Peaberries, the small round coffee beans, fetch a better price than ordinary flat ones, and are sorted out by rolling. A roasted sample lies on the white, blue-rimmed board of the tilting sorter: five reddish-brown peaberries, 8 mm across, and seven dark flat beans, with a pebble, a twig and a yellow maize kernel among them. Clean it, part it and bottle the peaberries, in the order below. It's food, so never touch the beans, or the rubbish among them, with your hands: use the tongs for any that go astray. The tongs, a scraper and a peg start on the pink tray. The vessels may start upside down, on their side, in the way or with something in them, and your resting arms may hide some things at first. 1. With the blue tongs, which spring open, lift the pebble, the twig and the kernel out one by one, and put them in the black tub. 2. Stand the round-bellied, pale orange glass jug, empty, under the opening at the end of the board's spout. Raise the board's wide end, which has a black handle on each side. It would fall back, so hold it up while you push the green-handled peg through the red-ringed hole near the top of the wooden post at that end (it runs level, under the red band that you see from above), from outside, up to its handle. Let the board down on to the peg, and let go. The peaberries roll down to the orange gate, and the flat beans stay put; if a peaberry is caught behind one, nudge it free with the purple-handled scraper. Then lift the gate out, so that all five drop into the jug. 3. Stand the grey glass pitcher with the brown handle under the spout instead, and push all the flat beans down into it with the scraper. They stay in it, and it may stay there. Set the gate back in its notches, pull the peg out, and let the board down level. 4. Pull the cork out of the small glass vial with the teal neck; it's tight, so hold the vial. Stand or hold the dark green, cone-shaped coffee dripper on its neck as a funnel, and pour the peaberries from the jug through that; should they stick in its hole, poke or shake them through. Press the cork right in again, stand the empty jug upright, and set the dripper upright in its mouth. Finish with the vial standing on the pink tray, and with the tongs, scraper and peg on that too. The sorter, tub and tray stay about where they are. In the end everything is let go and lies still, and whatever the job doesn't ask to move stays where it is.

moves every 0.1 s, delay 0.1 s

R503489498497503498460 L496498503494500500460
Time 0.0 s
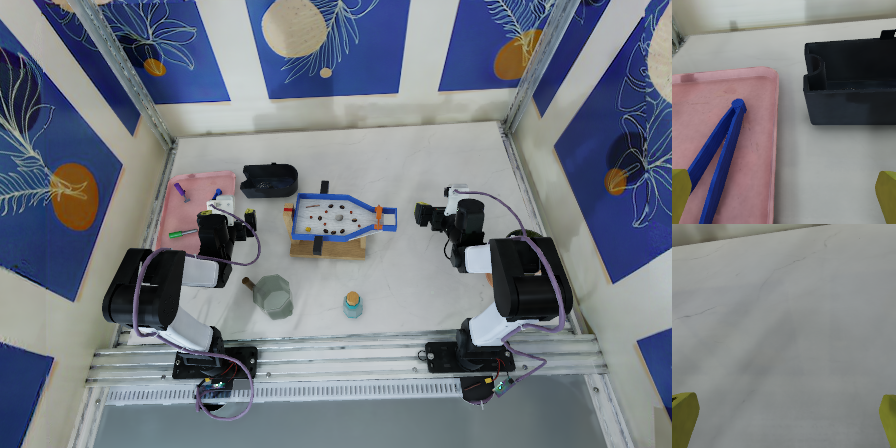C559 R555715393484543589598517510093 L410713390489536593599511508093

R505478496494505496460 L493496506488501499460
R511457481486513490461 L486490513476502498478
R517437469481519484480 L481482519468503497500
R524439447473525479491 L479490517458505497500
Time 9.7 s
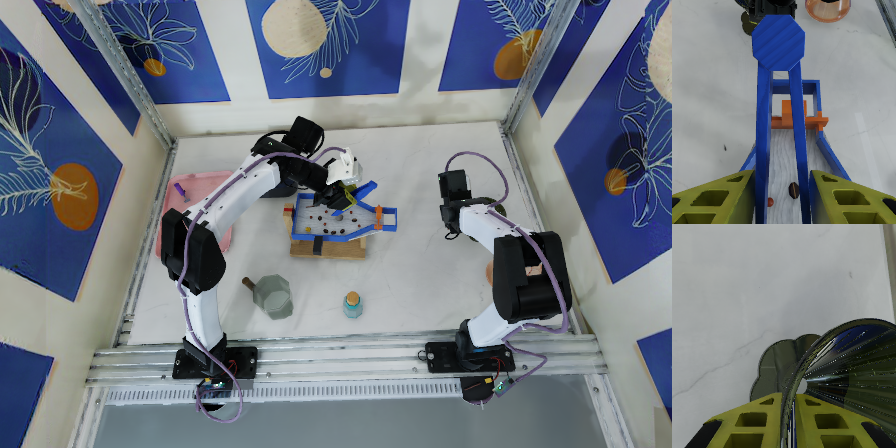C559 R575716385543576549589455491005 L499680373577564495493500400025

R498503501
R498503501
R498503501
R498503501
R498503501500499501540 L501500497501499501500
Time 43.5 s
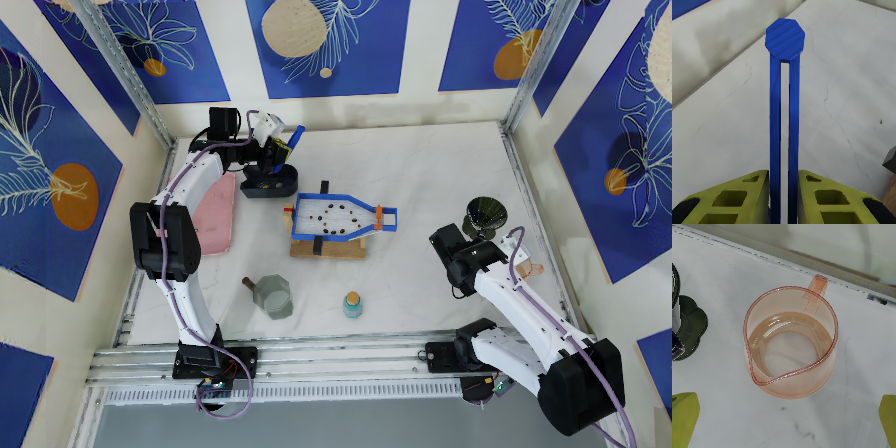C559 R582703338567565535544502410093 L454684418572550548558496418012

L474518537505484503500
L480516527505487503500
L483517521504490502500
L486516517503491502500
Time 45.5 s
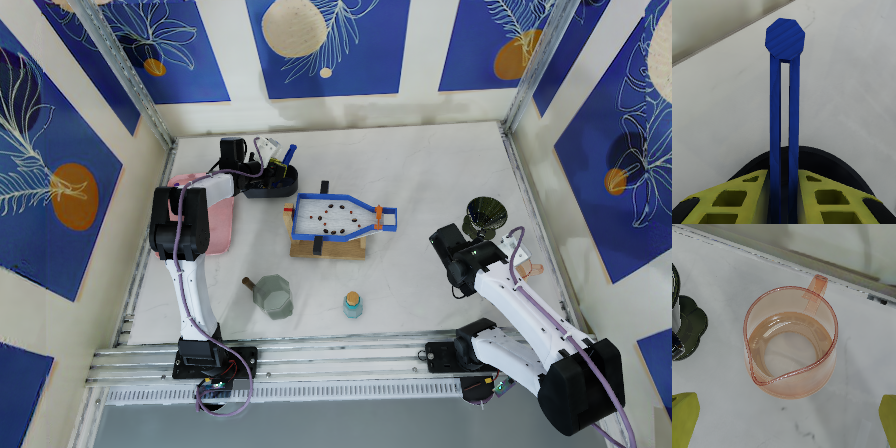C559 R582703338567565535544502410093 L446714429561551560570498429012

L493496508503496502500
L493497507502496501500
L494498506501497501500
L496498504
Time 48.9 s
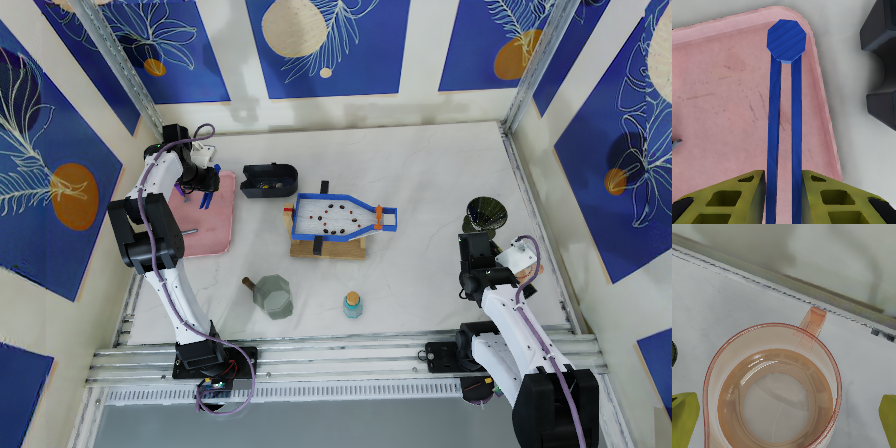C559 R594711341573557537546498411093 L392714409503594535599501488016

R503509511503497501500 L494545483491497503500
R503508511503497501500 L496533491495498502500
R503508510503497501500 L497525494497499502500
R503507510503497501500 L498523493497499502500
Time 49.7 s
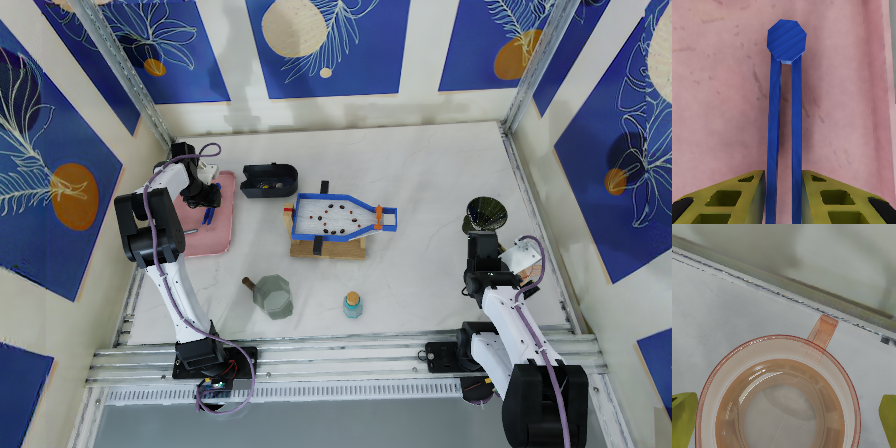C559 R597713343573557538547499412093 L390728406500596529600503492016

R498503506503497501500 L499513488495500501500
R498503506503498501500 L499513487495500501500
R498502505503498501500 L500512489495500500500
R499501504 L500508493497500500500
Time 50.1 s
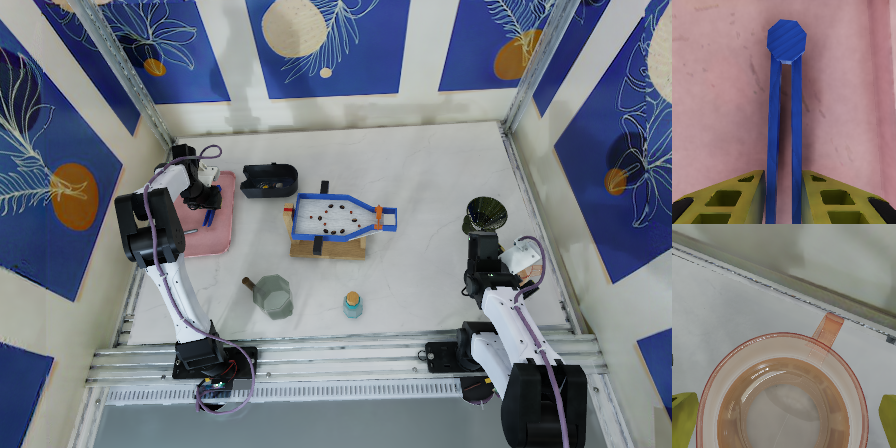C559 R597714344572557540548500412093 L390730405500596527600503492016

R499500503 L500504496
L500501497
L500499498
L501499498
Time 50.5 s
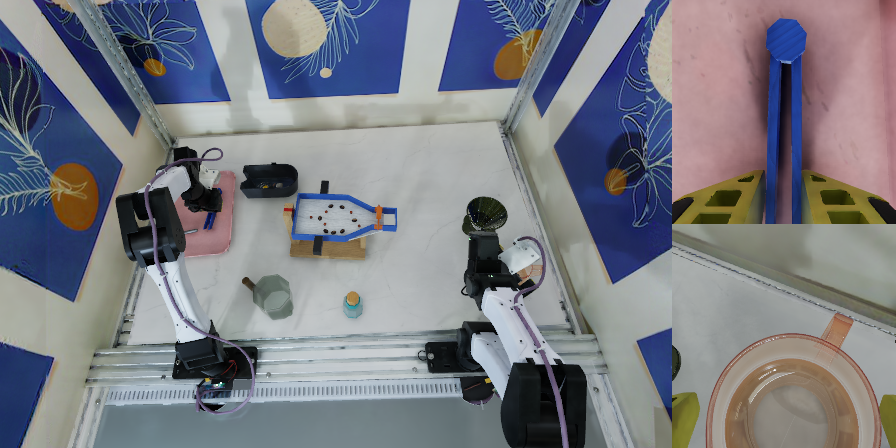C559 R597714345571556542549502413093 L390732404500597526600503492016

L501499498
L501499498
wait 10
R500500499499500500476 L500499499499500500536
R501500499499500500476 L500499500500500500536
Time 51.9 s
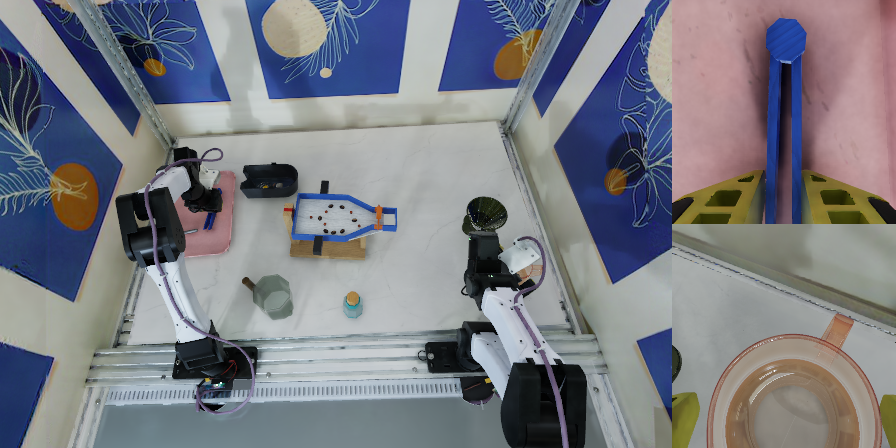C559 R597714345571556542549502413087 L390732404499597526600503492024

R501500499499500500488 L500498501500500500518
R500500499499500500488 L499497502
R500500499499500500488 L499497503
L499497503
L500497503
L500497503
R500490499 L500487500
R500479499 L499477497
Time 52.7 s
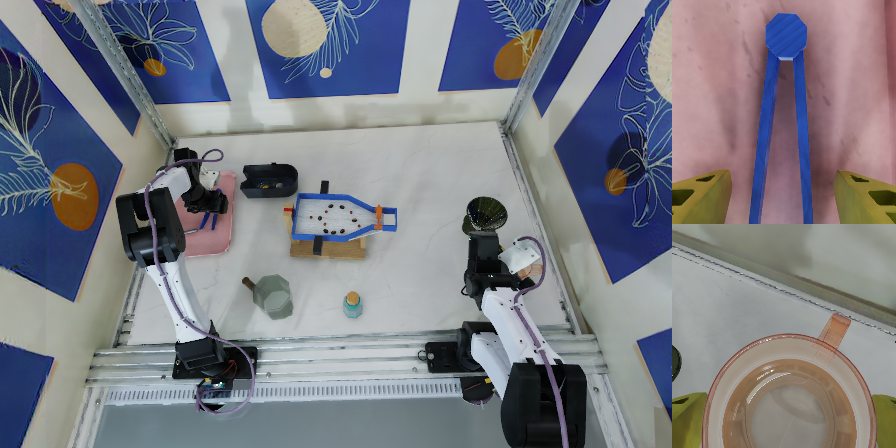C559 R597714345571556541549502413082 L390732403499597524600503492051

R491471494495492502490 L497461493501503501500
R481464491493484505490 L494447491502507502500
R468469489491472507490 L485447489501518503500
R457481486486463509490 L476456485499528504500
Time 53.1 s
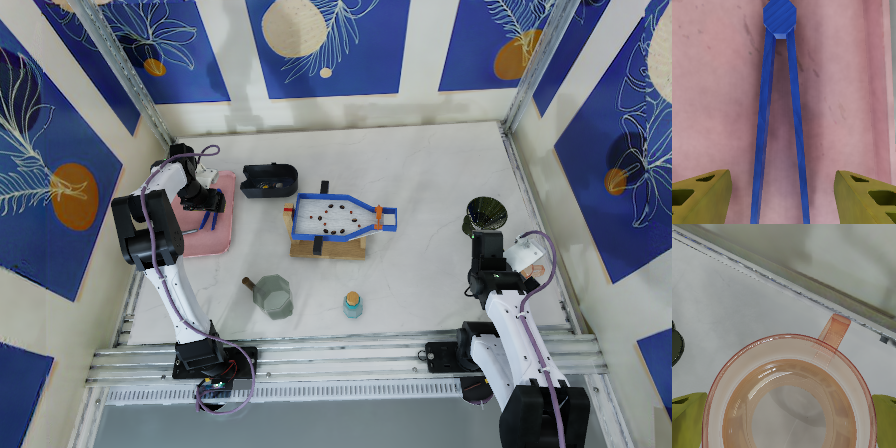C559 R594709342566562543556498417082 L389724400500598522599503488051

R450495484483456509490 L471472479495538504500
R447499485483452508490 L473483473492544503500
R445496491487450508490 L475489473491549503500
R443493496491448509490 L477495475491551502500
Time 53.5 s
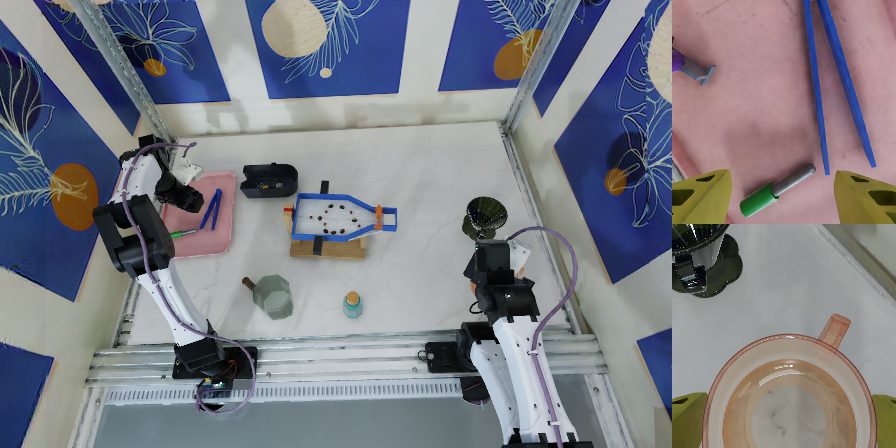C559 R581708336540575553584493446082 L377714394499598519591509458051

R441489503496446509490 L479504476490550501500
R439487507501445510490 L481513476489547501500
R439484513506445510490 L483520477489543500500
R438481517510445511490 L483520479490541500500
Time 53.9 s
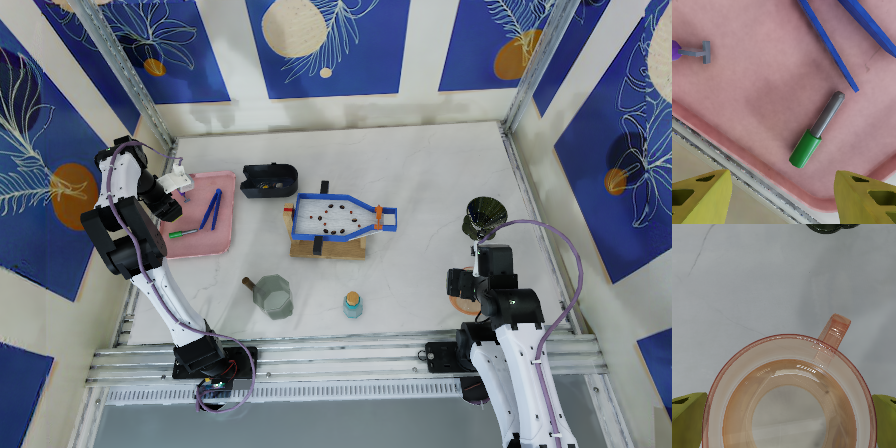C559 R566710333506584553600497494082 L369711388501599511563508423051

R437480523514445512490 L484518484492534501500
R437479529517445514490 L485516487493528501500
R436477536523446515490 L492513491495519500500
R436476539526446517490 L497512494495512499500
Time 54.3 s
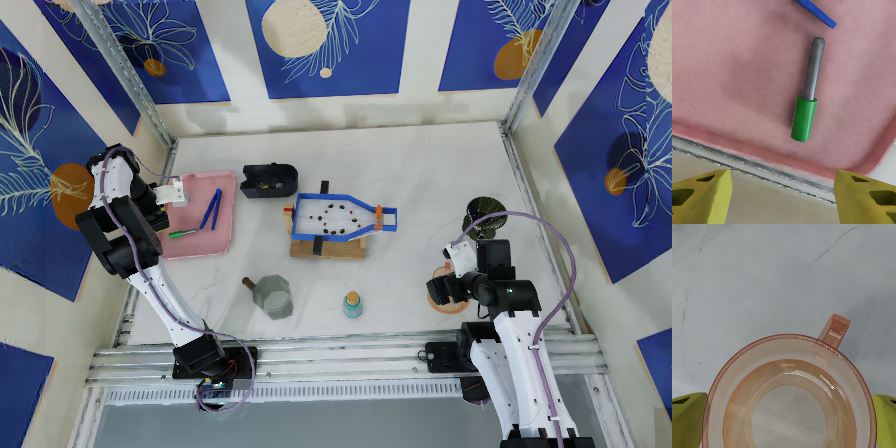C559 R550711335471584547590507542082 L363714383501600505537504407051

R436476542530449518490 L500511496496506499500
R437477542531450519490 L500510496496503498500
R447480536530460518490 L501511497496502498500
R458483530528469517490 L501511497496502498500
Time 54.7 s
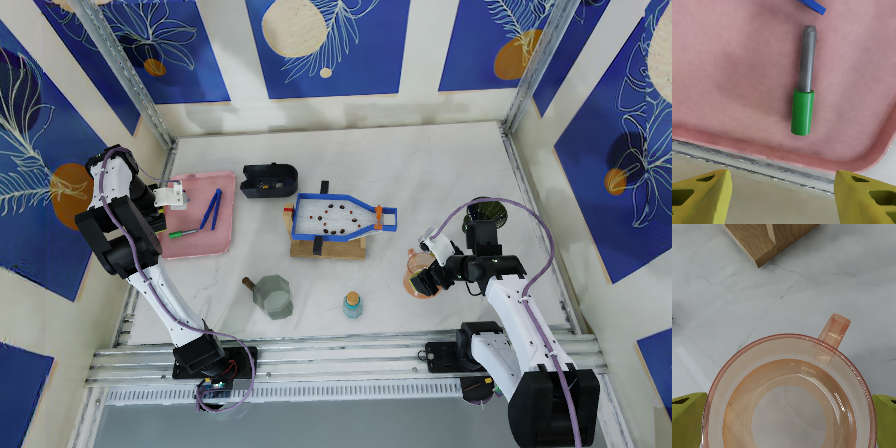C559 R536712344442573535562512577082 L363714383501600504530504405051

R470485521524479513490 L501509497497501498500
R477487515519485511490 L501504498
R480489516515490509490
R482491519512492508490
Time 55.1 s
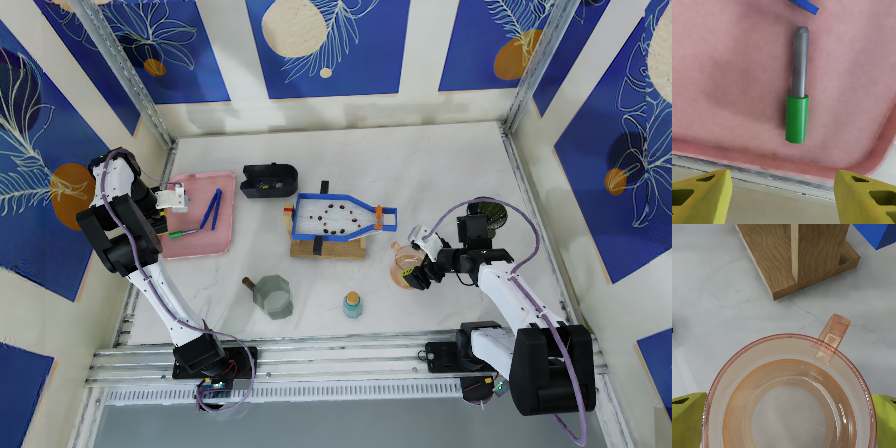C559 R530714349432565534548505588082 L363717382503600501529501404051

R480490525510493508490
R480490528508495507490
R482489530506496505490
R484489531505498504490
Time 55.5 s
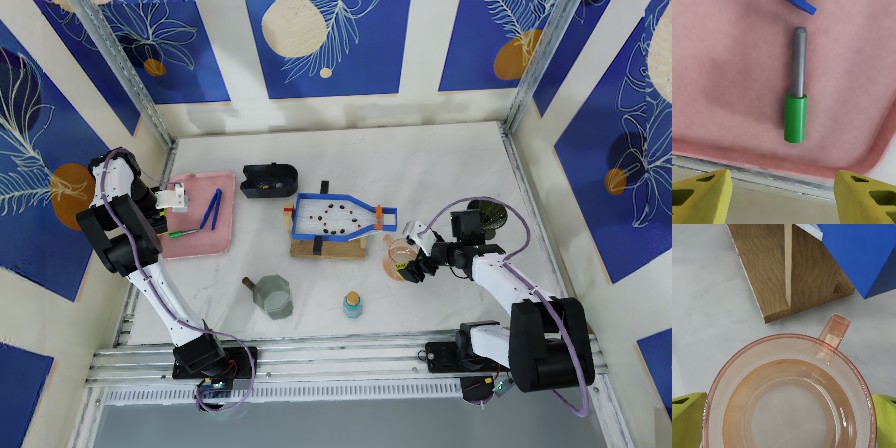C559 R526714355427560533543502590082 L363717382503600501529500404051

R487489530504499503490
R488489530505500503490
R488489529505500502490
R488489529505500502490
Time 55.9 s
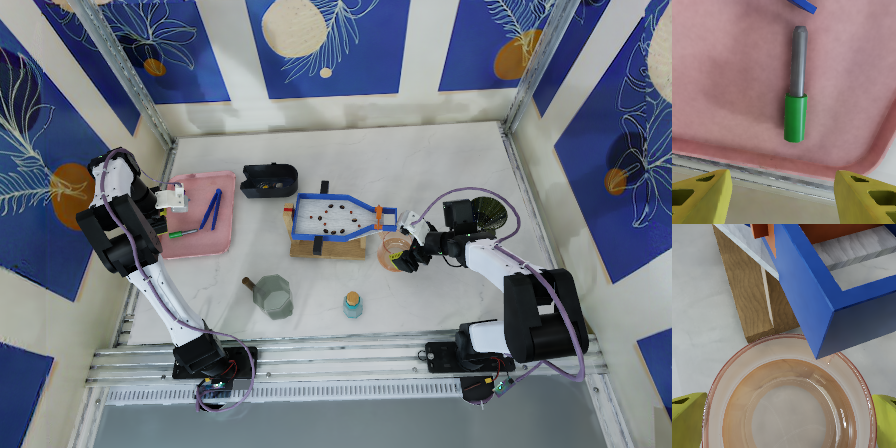C559 R523714362426559532541503591082 L363717382503600501529500404051

R488490527504500502490
R490492526504501502490
R492495520504501502490
R493498514504500502490
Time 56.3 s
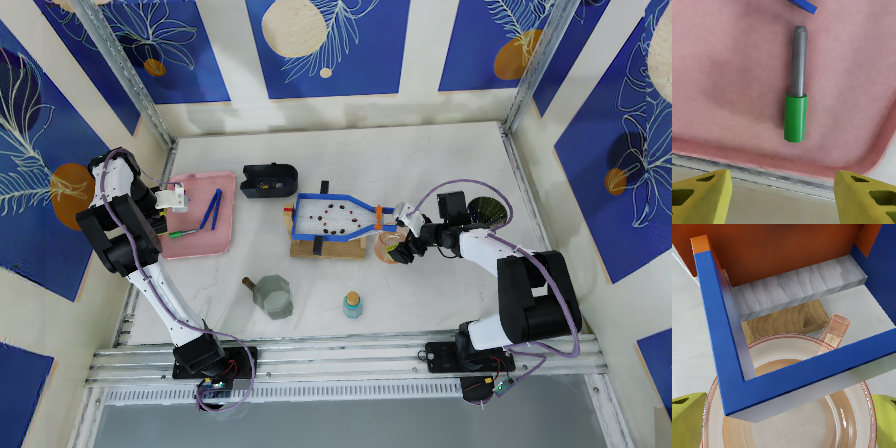C559 R521714367426559532542502591082 L363717382503600501529500404051

R495500510504500502490
R495501508503500502490
R496501507
R496501505
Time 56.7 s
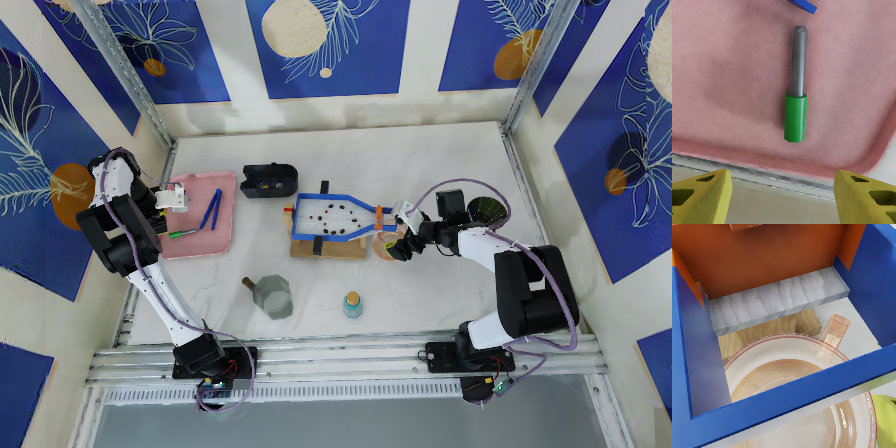C559 R520715369425558534542501591082 L363717382503600501529500404051

R496501504
R497501503
R497501503
R497501502
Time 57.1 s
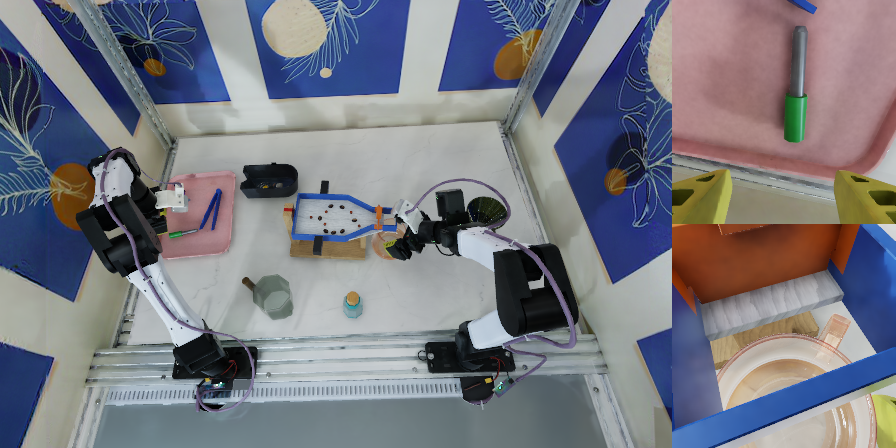C559 R520715370425557534542501591082 L363717382503600501529500404051

R498501501
hold
hold
hold
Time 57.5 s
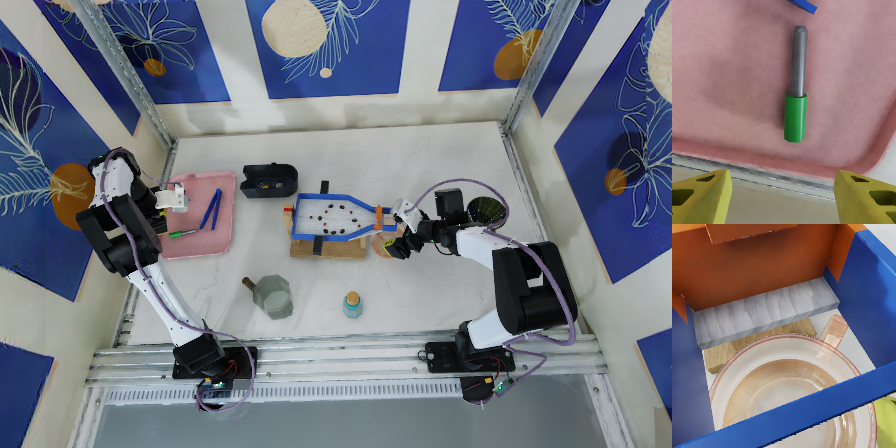C559 R520715371425556535542500591082 L363717382503600501529500404051

hold
hold
R500501499
R500501499
R500501499
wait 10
R500501499500500500514 L501507496500502500494
R500501499500500500513 L502514493500504500494
R500501499500500500510 L503518493500504500500
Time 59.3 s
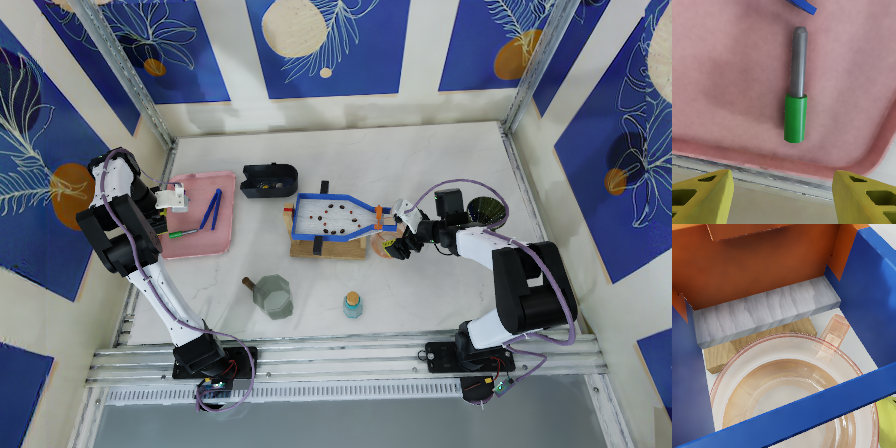C559 R520716370425557534542501591088 L363718382503600501529500404047

R499494503 L501517496501503501500
R502491502 L498511503504502502500
R505489501 L498511505504502502500
R508486499 L498512504504502502500
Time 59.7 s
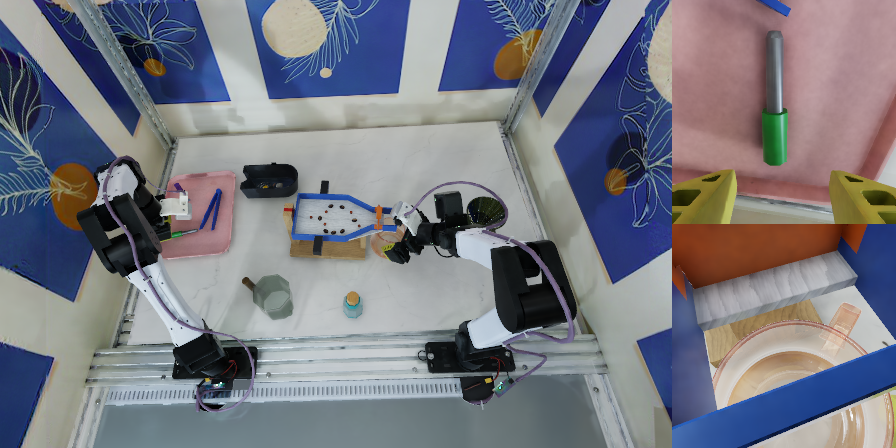C559 R520717370425557533542502591092 L364723379505600498527497404046

R510484497 L499513503503502502500
R512481497 L499514503503501502500
R512479496 L499514503502501502500
R511478496502499502500 L499515503
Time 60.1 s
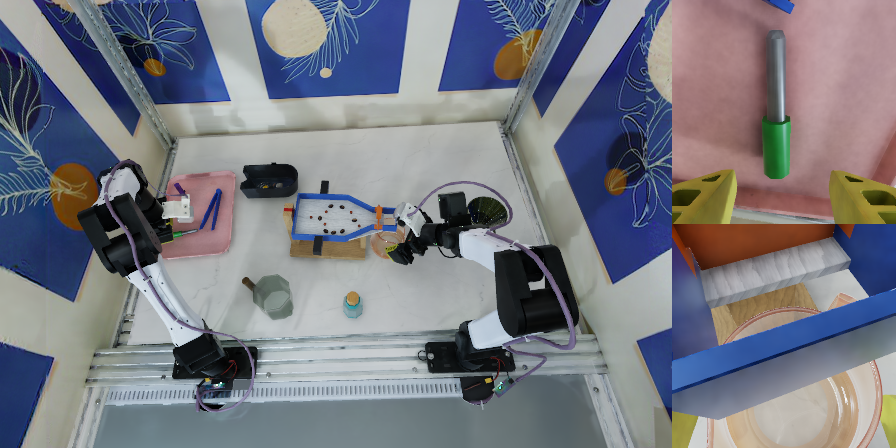C559 R522716369427559534543501590092 L364726379504600499526498404046

R510477496503498502500 L499517503
R509475496503498503500 L500519502
R508473497503498504500 L501520501
R508471498504498504500 L501517500
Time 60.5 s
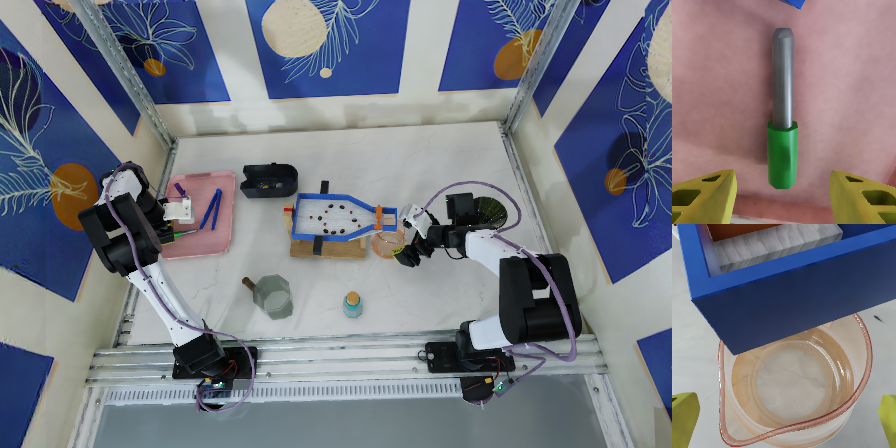C559 R526715366428561533543502590092 L364728380503600501526500404046

R508471498504498504500 L501513500
R508471497504498504500 L500510501
R508472497504498504500 L501509500
R507471497504498504500 L500508499
